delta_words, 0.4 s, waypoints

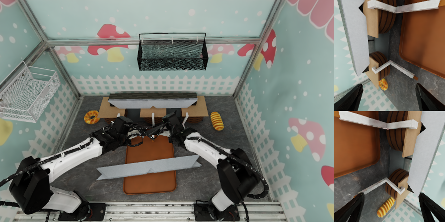R 38 753 500, -6 68 73, -7 -73 68, 87. L -213 743 475, -4 68 74, 7 74 -67, 86. Camera 894, 0 78 63, 100 0 0

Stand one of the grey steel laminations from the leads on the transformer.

R left 3 down 5 near 117 tipnear 27 ccw 2 tipright 3 open 1 L left 12 down 15 near 128 tipnear 28 ccw 3 tipright 1 open 1
